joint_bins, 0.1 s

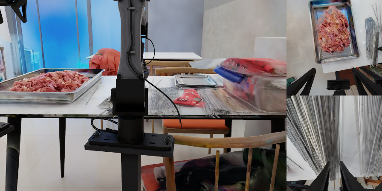R joints 9 107 74 -56 -5 21, 329 -158 34, -2 10 -100, -21 -97 -9, 26. L joints 12 77 100 -85 7 11, 278 268 305, 47 -2 -88, -2 -100 1, 92. Camera -524 -353 262, 95 17 -26, 18 -98 0

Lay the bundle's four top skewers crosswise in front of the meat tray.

128 128 128 128 128 128 73 128 128 128 128 128 128 255
